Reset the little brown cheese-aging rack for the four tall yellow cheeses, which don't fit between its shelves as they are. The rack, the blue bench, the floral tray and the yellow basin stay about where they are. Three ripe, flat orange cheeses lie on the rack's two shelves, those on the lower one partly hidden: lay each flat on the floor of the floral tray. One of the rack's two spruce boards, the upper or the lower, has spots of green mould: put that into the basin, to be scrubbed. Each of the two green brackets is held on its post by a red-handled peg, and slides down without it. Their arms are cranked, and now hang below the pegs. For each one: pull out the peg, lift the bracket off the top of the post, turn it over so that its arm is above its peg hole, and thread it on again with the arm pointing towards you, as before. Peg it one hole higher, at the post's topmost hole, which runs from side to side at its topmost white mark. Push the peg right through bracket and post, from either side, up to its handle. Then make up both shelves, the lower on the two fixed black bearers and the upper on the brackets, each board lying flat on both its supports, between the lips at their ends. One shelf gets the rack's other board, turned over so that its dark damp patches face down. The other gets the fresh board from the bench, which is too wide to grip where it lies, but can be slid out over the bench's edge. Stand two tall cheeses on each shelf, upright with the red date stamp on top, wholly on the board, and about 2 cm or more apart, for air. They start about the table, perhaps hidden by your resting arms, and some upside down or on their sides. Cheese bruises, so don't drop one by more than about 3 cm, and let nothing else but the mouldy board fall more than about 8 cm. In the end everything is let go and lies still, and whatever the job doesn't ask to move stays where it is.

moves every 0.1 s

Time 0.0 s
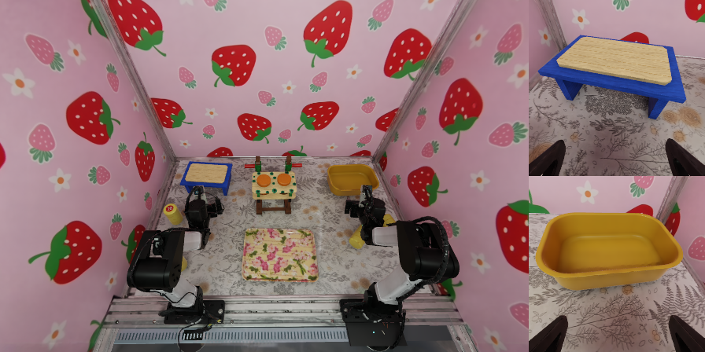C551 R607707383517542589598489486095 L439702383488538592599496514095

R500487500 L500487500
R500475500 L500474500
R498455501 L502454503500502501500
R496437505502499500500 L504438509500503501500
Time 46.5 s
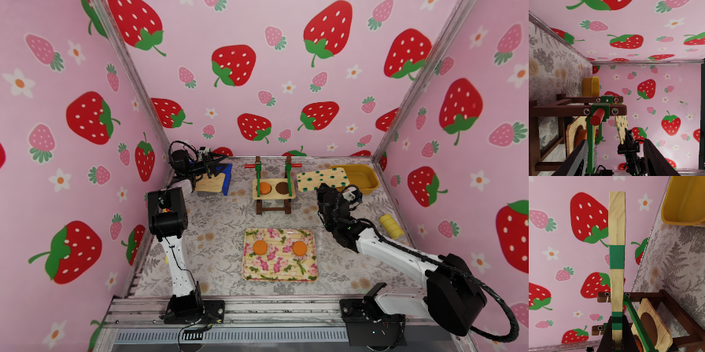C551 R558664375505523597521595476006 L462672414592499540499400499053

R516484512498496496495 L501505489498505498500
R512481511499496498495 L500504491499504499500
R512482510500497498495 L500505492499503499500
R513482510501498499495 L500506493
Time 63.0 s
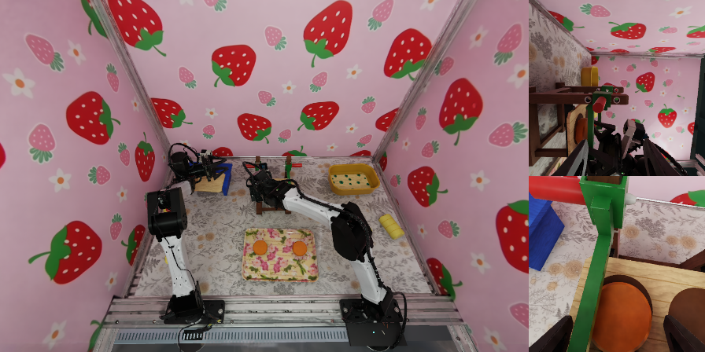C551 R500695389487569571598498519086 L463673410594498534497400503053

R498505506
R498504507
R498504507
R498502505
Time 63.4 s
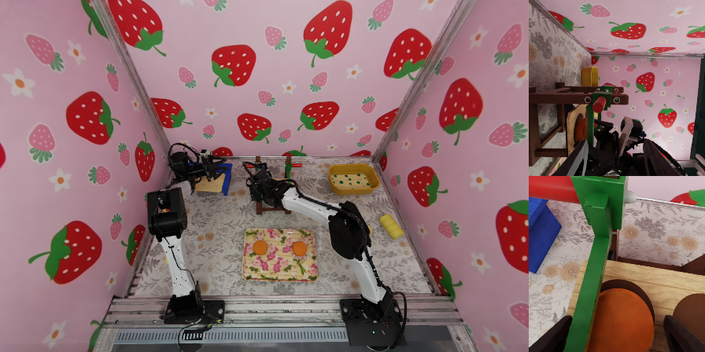C551 R500696390488569571598498518086 L463673410594498534497400503053

R498501502
R497499501
R497499501
R497499501
R498500500
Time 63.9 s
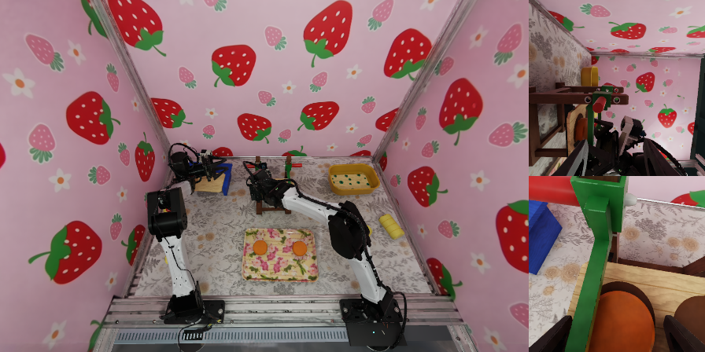C551 R500696391488569572598499519086 L463673410594498534497400503053

hold
hold
hold
hold
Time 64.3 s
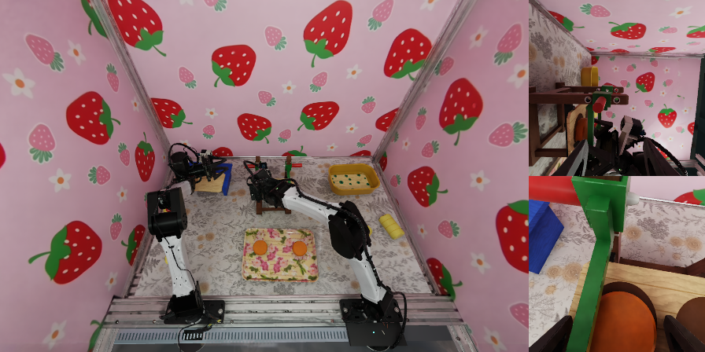C551 R499696391486569571598500519086 L463673410594498534497400503053

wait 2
R500490498
R500480495
R500469493
R502462490
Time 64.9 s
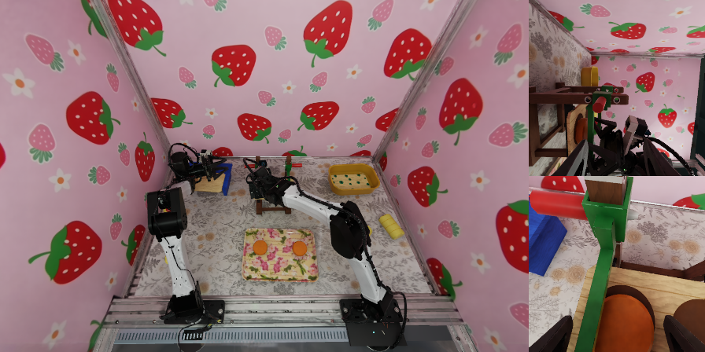C551 R499692391486569571598500520086 L463673410594498534497400503053

R516460492498495499500
R529460494497489498500
R539460493498482498500
R547460495499479499500
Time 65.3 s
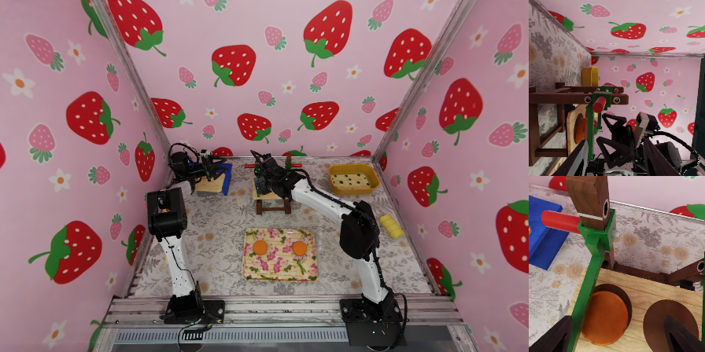C551 R507684391480572567596500528086 L463673410594498534497400503053

R536468493500481500500
R521475491501476500500
R512482489501472500500
R504491487500469499500
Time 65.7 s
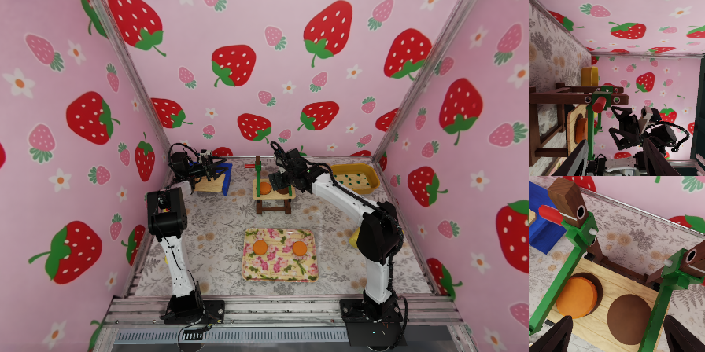C551 R517679391470572562590500544086 L463673410594498534497400503053

R500492489501468499500
R491496490501468499500
R483501489500468498500
R477507489499467498500
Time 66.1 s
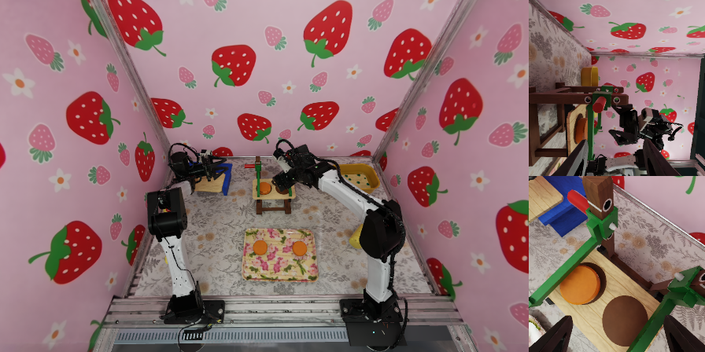C551 R517679391454573551572498569086 L463673410594498534497400503053

R476514491498467498500
R480521489497468499500
R483521488496470499500
R487513487497477500500
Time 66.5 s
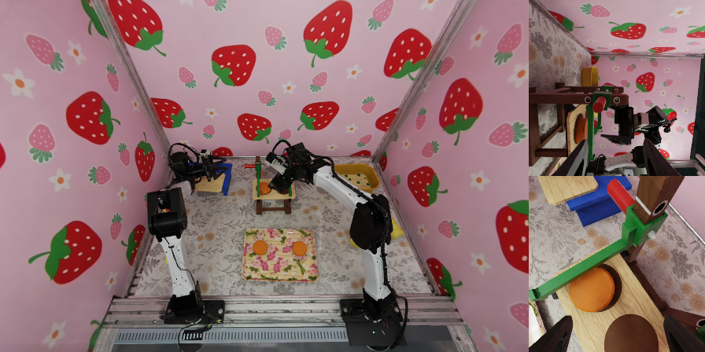C551 R512685391443574536550497586086 L463673410594498534497400503053

R488508488498479502500
R489506487498480503500
R490506489498481503500
R492507490497485502500
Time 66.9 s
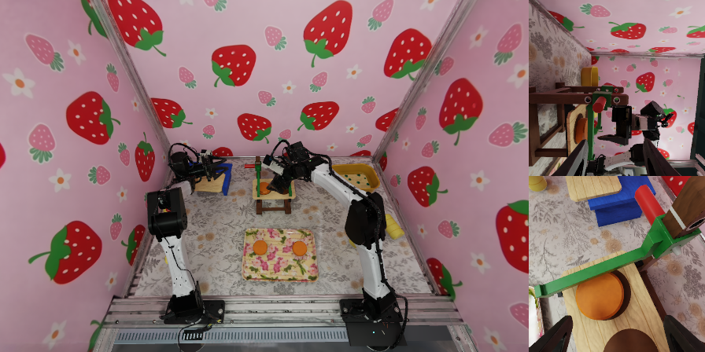C551 R509687391436572526535497594086 L463673410594498534497400503053

R493508488497486502500
R493508487497485503500
R494506488497486503500
R495505490497488503500
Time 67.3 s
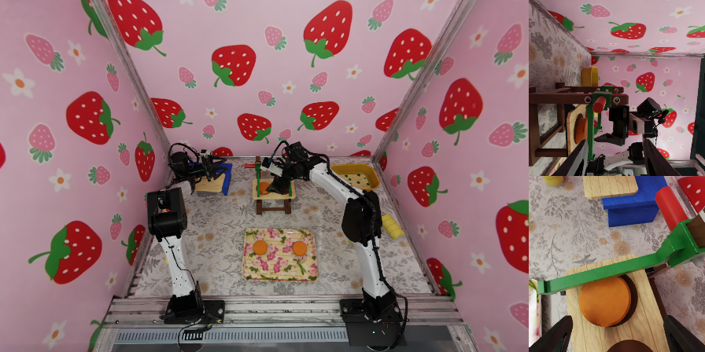C551 R508689390432571519524497597086 L463673410594498534497400503053

R496505490497490503500
R497503489496492503500
R497502489496494502500
R498501490496496501500
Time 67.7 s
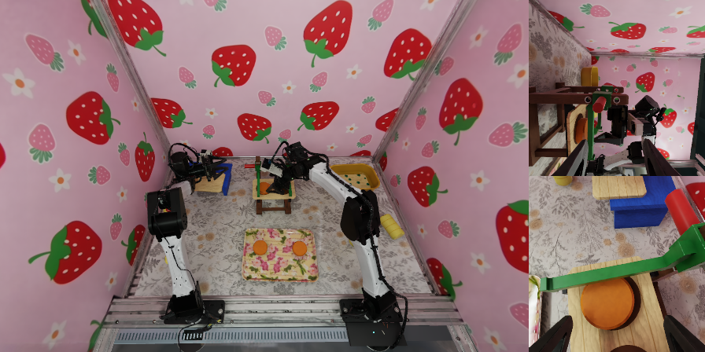C551 R508689390430570515518497598086 L463673410594498534497400503053

R499501491496497501500
R499501491496498501500
R499502491495498501500
R499502493496498501500
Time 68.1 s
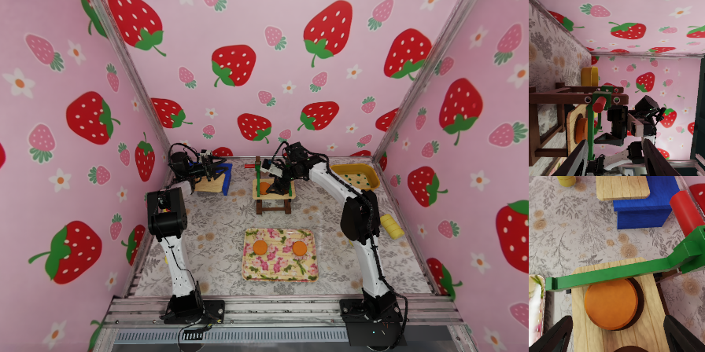C551 R507689389429570513517498599086 L463673410594498534497400503053

R499501495497499500500
R500501497
hold
hold
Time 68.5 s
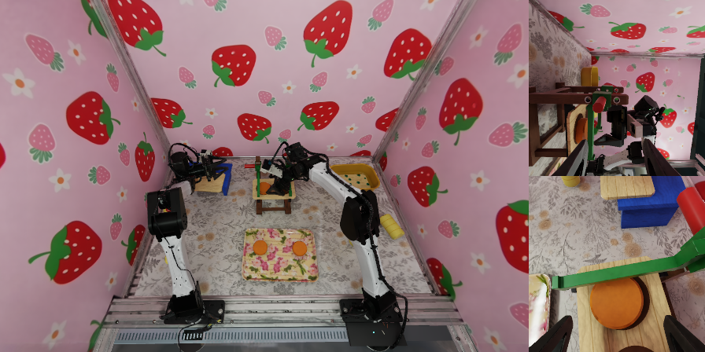C551 R507690388429570511516500599086 L463673410594498534497400503053

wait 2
R497502500
R496505500
R494507501
R495507502
R494509502
R492509502
R490508502
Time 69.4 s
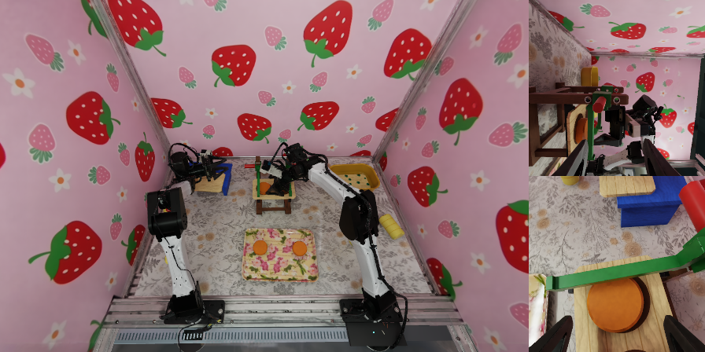C551 R507691388429570511516501599086 L463673410594498534497400503053

R490508501
R490509501
R490509502
R491509502
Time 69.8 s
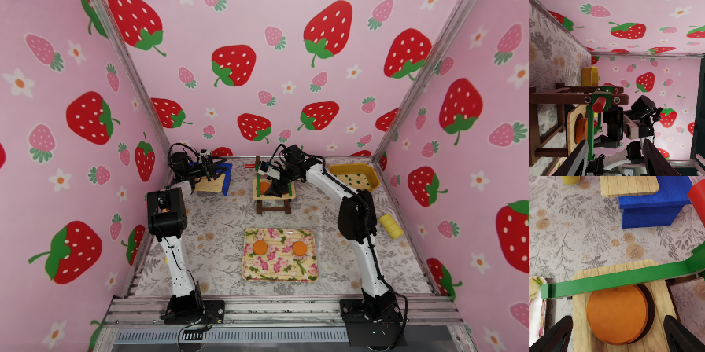C551 R505693388429570510515501599086 L463673410594498534497400503053

R492509502
R492509502501501500500
R491510502
R492511502
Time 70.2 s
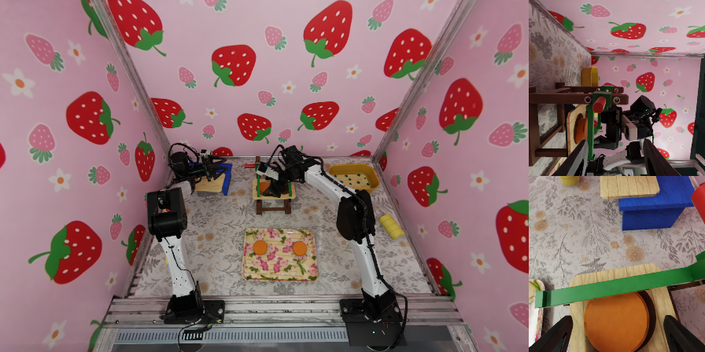C551 R503694388429569511515500599086 L463673410594498534497400503053

R493510501
R495508501
R496505502
R497505502
R497505501
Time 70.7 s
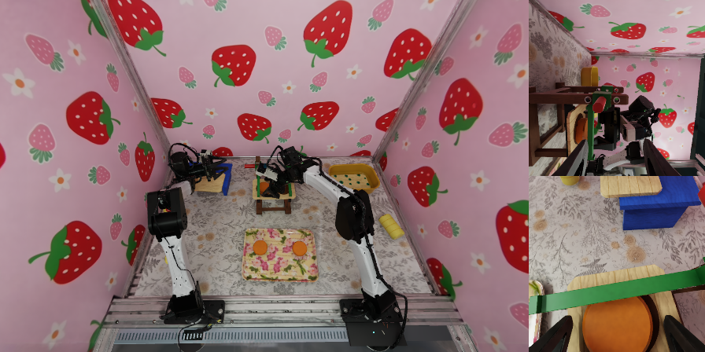C551 R502695388428569510515501599086 L463673410594498534497400503053

R497505501
R498505501
R499505501
R501505500
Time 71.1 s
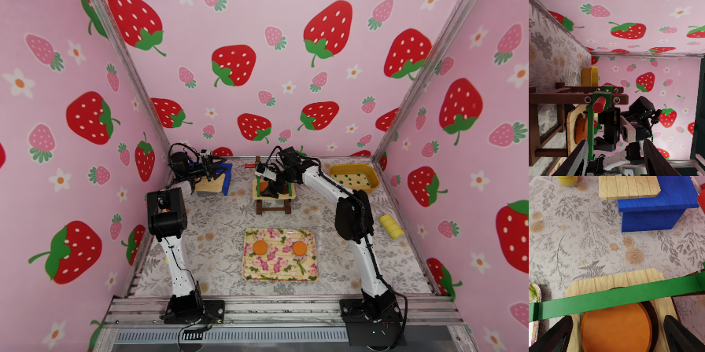C551 R501695389428569511515500599086 L463673410594498534497400503053

R501505500
R501503499
hold
hold
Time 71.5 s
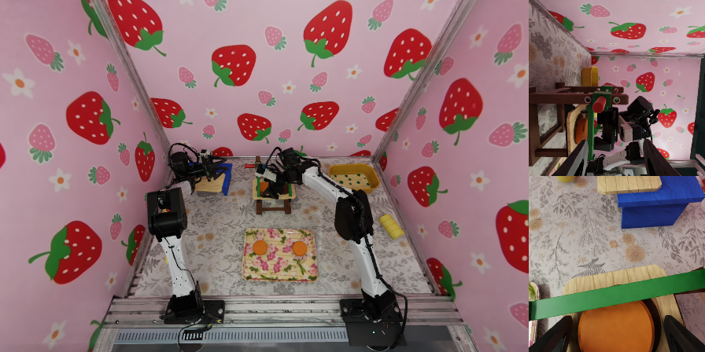C551 R502697389429570511516500599086 L463673410594498534497400503053

hold
hold
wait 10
R500498500500500501467 L507506499500500500510
R500498500500500501467 L514512498500500499510
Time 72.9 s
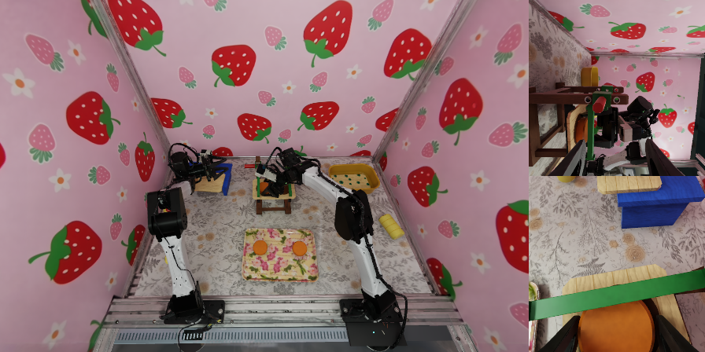C551 R502697389429570511516500599070 L463673410594498534497400502057

R500498500500500501483 L524520496500500499505
R500498500501500500494 L532524497
R500498500501500500494 L536521501
R500498500500500500494 L534518505
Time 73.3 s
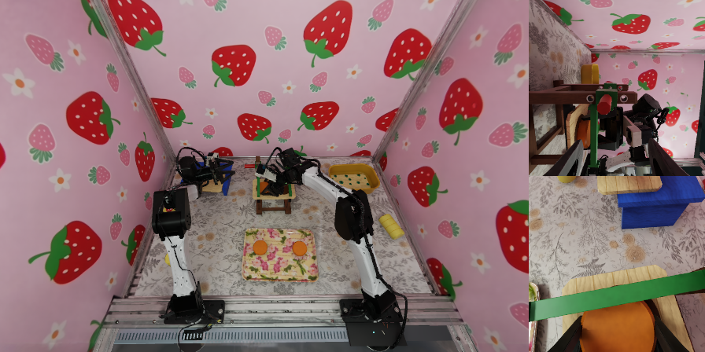C551 R502697389429570511516500599060 L472676408595497532497400500062

R505497500500500500486 L524516508
R510496500 L516518510497498500500
R514495500 L508519509496498500500
R516494499 L504518508496498500500
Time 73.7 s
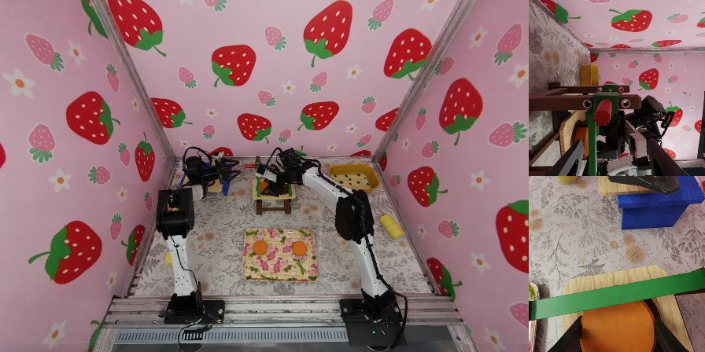C551 R502697388428569511516500599059 L476677409595497533497400500062

R516494499 L503515507497498500500
R514494499 L503514506
R513484499500504499490 L503514505
R513474499500508499490 L504514505
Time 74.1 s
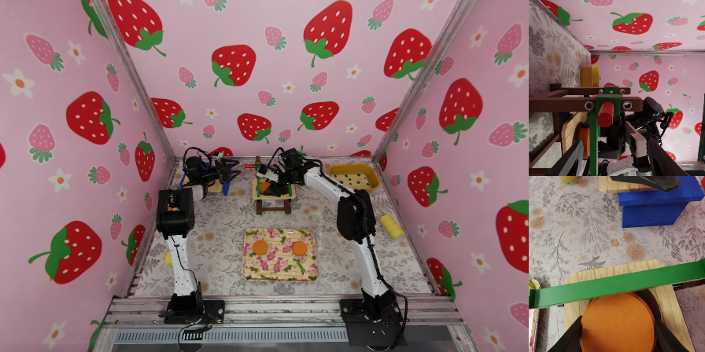C551 R503697388428569511515500599059 L476677409594497534497400500062

R515463499500512499490 L504513504
R514452500501514499490 L503508503
R516451488502514499490 L501501502
R519456475501513498490 L499497501
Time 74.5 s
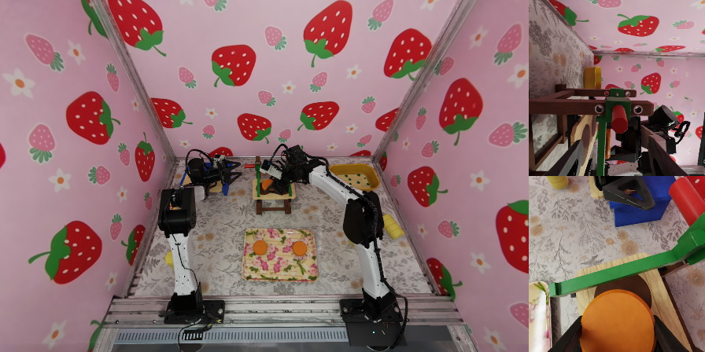C551 R508689385432571518528502596059 L477681411594498534497400503062

R519466470500511497490 L499497500
R511474468501509498490
R507482465502509498490
R506489461501510497490
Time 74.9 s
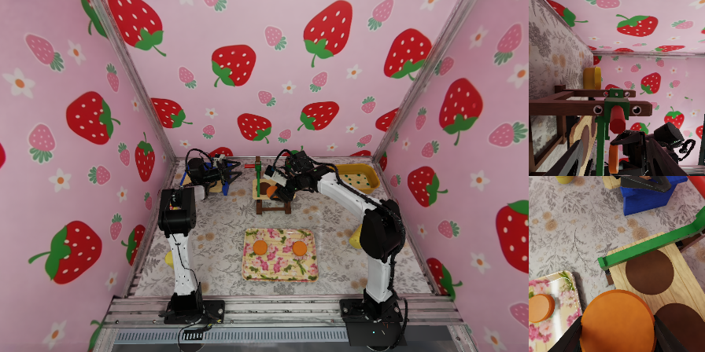C551 R512686372437575520535504594059 L477681411594498535497400502062

R503487475503508499490
R500486480505509501490
R500489479506510501490
R501495471505511500490
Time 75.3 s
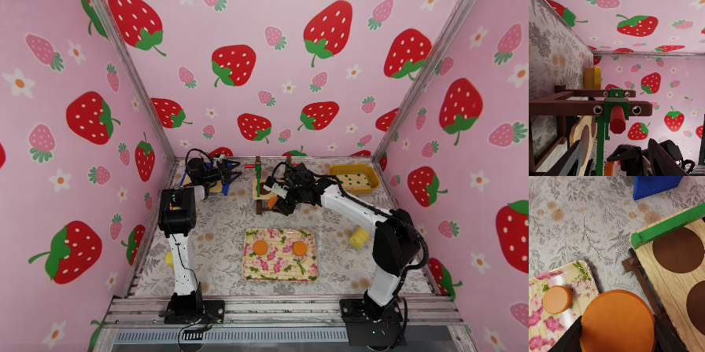C551 R513687362441578522540504591059 L477681411594498535497400502062

R498490478506509501490
R499489481507509503490
R503492482507511504490
R506497475507512503490
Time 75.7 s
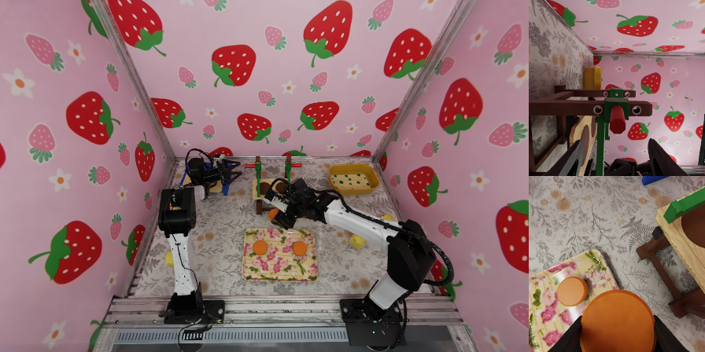C551 R513691350445579526545503589059 L477681411594498535497400502062

R502492482506510504490
R503492485507510505490
R506494486508511506490
R511500478507512506490
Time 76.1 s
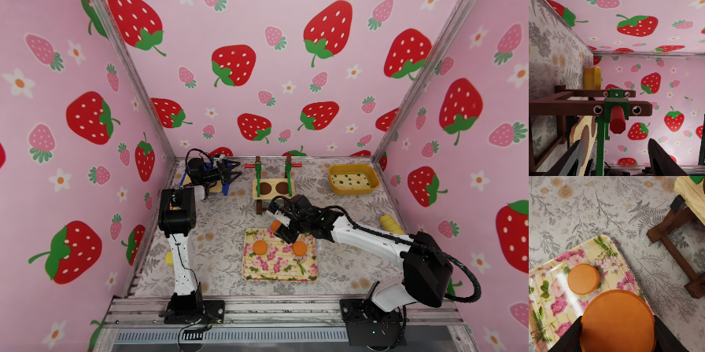C551 R516695340447579531551501586059 L477681411594498535497400502062

R506496484507510506490
R501497489507511507490
R499502491508512508490
R500510484507512507490
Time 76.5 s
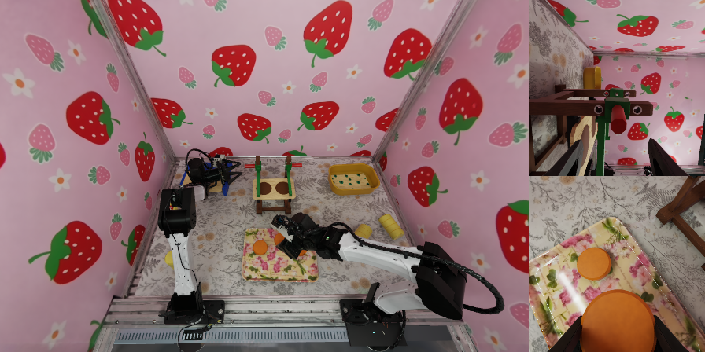C551 R519702328449578535557500582059 L477681411594498535497400503062

R499504490506510507490
R495503494507511509490
R490504495509512511490
R489510490508511510490
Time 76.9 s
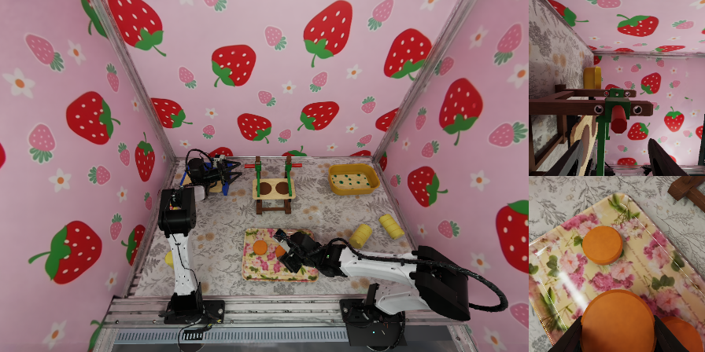C551 R519709321450577539561500579059 L477681411594498535497400503062

R490502497507510509490
R491501506507510509490
R492503510506509509490
R494509507505507507490
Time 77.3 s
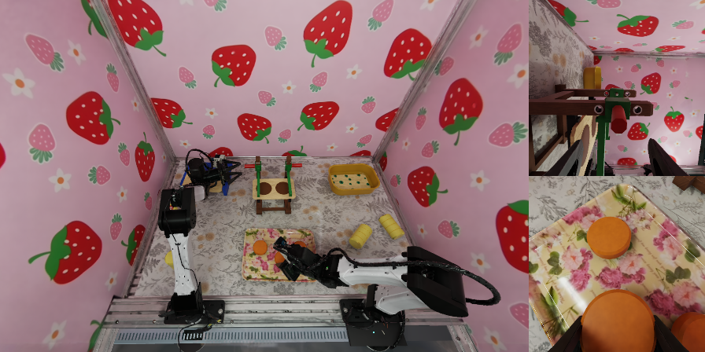C551 R519716317449574543565501576059 L477681411594498535497400503062

R494507506505506506490
R492502507505505506490
R491499509505505506490
R492499510505504505490
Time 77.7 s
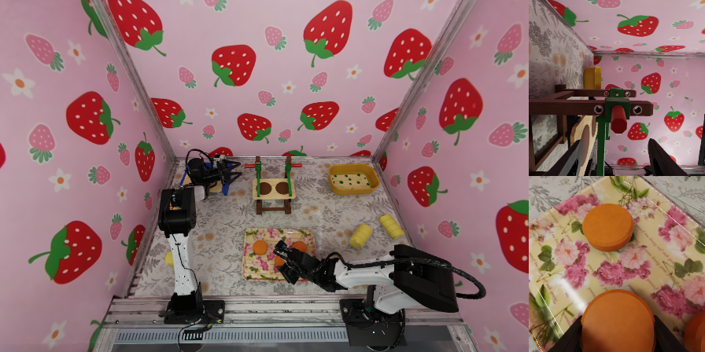C551 R518720316448573544566501575059 L477681411594498535497400503062

R494500510505504504490
R495500509504503504490
R495500508504503503490
R494500508504503503490
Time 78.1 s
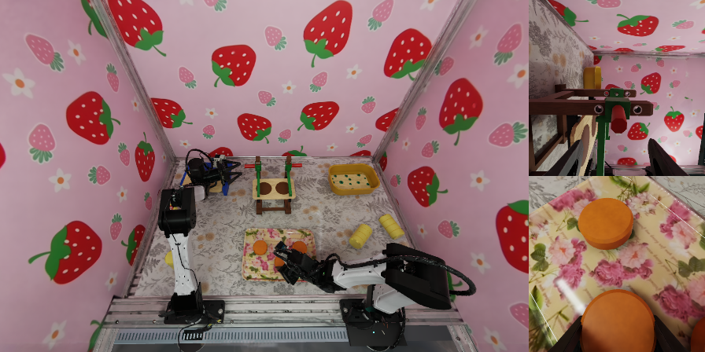C551 R518723316448572545567501575059 L477681410594498534497400503062

R495498508504503503490
R496497507504503503490
R498497506503503502490
R498497506503503501490
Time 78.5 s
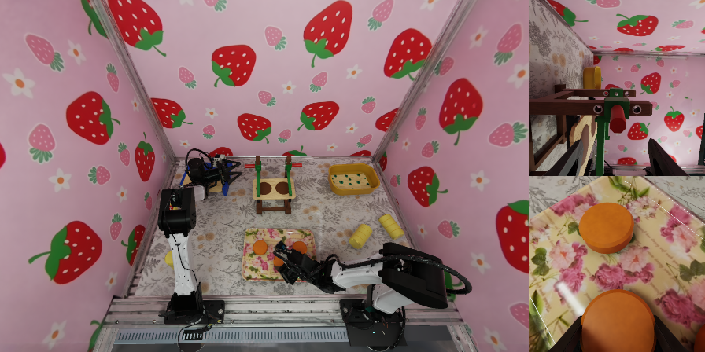C551 R517723317447571546567502574059 L477681410594498534497400502062

R498497506503502501521
R498497506503502501521
R498497506502502501516
R499497504
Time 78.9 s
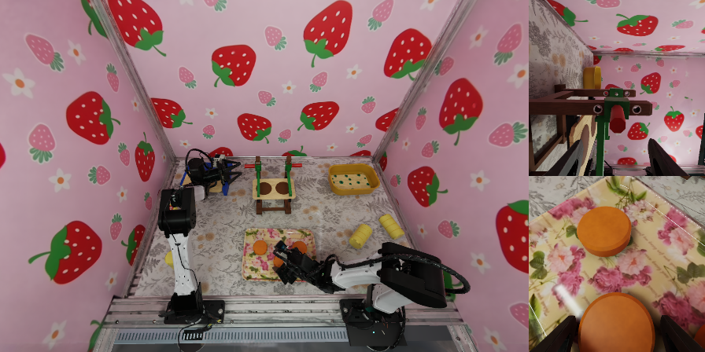C551 R517722318447570548568501574079 L477681410594498534497400502062

R499498503
R499498502
R499498502
R498498501
R498498501
R498498501
R498498501
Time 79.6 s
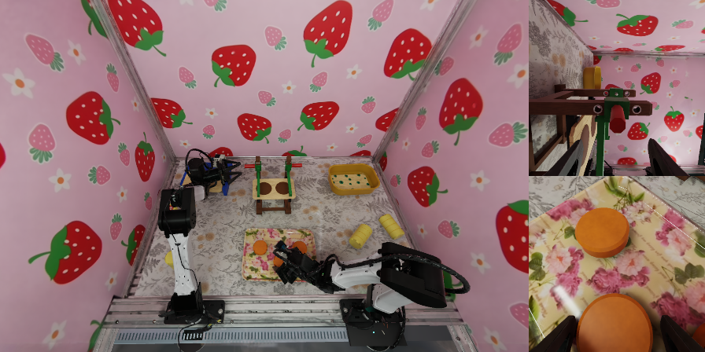C551 R517722318447570549568501573080 L477681410594498534497400502062

hold
hold
hold
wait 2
R504490497
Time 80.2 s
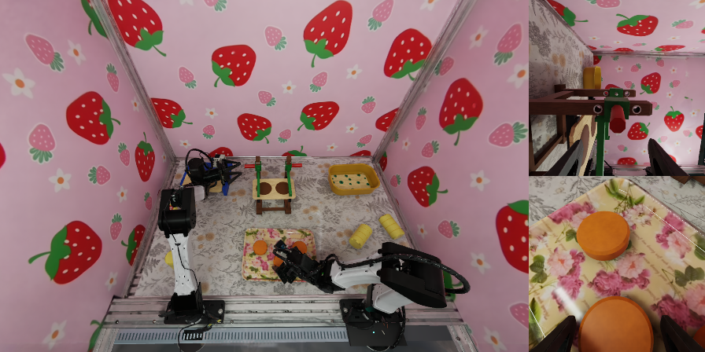C551 R517722318447569549568501573080 L477681410594498534497400502062

R506480494
R504468497504499499470
R499461502509497499470
R492468511515496495484
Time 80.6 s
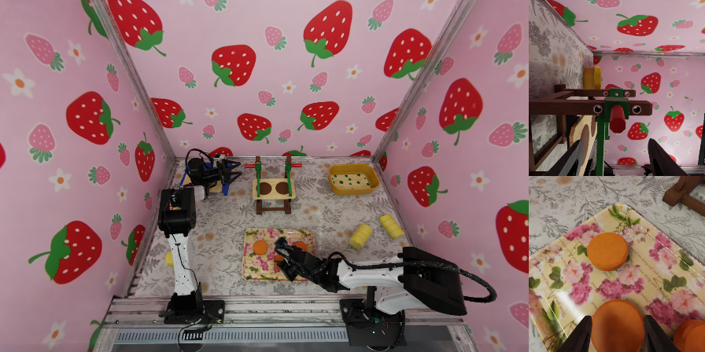C551 R516712319445566551568499574050 L477681410594498534497400502062

R489478518520494492500
R485483524523494490500
R482484526525494489500
R480479529527495490500
